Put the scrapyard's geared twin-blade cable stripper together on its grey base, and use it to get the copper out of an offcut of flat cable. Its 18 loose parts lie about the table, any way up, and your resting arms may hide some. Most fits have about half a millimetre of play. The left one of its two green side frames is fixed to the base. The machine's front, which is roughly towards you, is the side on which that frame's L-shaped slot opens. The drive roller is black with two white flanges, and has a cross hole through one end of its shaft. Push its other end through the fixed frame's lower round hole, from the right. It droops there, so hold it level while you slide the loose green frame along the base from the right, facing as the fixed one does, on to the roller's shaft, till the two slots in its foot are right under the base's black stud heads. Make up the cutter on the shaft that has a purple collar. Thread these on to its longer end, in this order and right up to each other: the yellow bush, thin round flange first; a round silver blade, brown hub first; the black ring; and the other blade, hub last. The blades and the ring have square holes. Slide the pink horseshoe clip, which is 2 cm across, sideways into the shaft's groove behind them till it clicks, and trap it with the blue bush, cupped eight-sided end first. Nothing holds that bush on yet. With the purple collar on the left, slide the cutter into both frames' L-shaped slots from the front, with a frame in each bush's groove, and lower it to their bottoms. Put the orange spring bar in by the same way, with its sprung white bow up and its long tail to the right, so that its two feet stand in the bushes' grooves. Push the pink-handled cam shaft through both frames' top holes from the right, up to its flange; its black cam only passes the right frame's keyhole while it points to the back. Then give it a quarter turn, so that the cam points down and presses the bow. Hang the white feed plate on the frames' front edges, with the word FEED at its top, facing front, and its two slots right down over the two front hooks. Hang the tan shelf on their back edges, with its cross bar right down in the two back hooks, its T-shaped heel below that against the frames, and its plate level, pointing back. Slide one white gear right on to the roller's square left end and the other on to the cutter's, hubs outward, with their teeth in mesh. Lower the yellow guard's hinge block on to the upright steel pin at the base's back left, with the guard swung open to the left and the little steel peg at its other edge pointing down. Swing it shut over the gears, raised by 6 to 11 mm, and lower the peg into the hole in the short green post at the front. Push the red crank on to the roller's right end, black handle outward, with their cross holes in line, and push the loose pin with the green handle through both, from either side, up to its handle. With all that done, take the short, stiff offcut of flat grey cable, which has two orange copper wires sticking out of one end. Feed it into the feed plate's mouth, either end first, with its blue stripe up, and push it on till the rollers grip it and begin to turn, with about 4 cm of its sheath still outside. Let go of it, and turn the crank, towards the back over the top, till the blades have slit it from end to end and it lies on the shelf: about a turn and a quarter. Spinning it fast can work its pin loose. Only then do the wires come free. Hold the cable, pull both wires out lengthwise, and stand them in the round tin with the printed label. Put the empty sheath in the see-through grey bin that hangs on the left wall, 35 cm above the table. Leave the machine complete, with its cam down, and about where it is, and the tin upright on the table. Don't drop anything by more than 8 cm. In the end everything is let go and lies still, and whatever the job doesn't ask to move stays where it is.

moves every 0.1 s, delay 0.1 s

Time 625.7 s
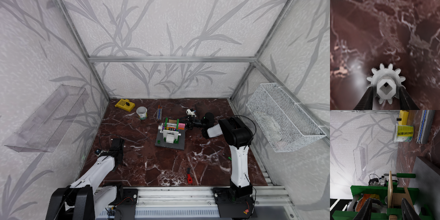C551 R530674361401498513499600503043 L422699303455587519535498594037

L493500501498500503500
L494500500498500503500
L494500501499500503500
L494500500499500503500
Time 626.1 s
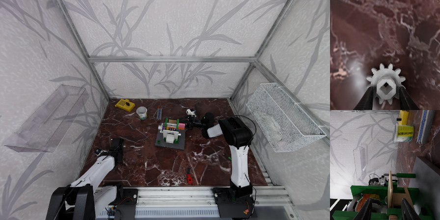C551 R530674361401498513499600503043 L422699303455587519535498594037

L494500500499500503500
L494500500499500503500
L494500500499500503500
L494500500499500503500
L494500500498500503500
L495500499498500503500
L495500499498499503500
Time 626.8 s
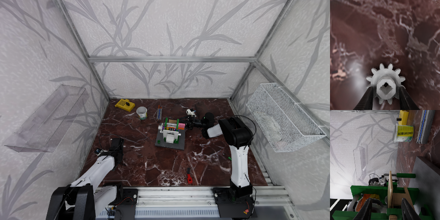C551 R530674361401498513499600503043 L421699303455587519536498593037

L495500499498499503500
L495500499498499503500
L496500498
L496500498
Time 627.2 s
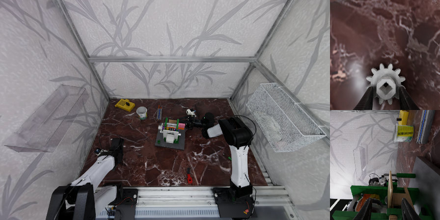C551 R530674361401498513499600503043 L421699304454587519536498593037

L496500498
L496500498
L496500498
L496500498
L497500498
L498500498
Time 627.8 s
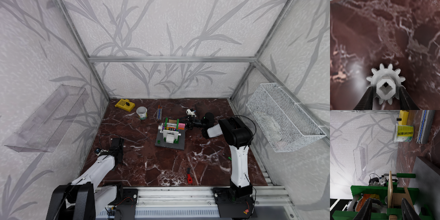C551 R530674361401498513499600503043 L420699304453586519535499594037

L498500499
hold
hold
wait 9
L500500499500500500475
